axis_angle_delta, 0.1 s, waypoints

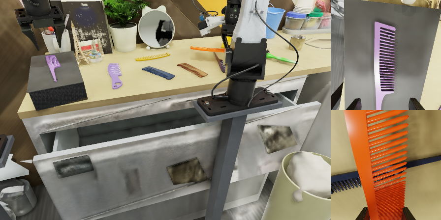R 252 -432 53, -1 0 -100, 84 -54 -1, 34. L 284 130 116, 19 5 -98, 21 -98 -1, 52. Camera -386 9 302, 79 -26 -56, -31 -95 -1

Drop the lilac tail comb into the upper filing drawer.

right position: 3.1 4.7 -0.3; rotation: 0.00 0.00 -1.00 30.3; gripper: 0.0
left position: -0.1 0.0 -4.0; rotation: 0.82 0.34 -0.45 0.5; gripper: 5.2
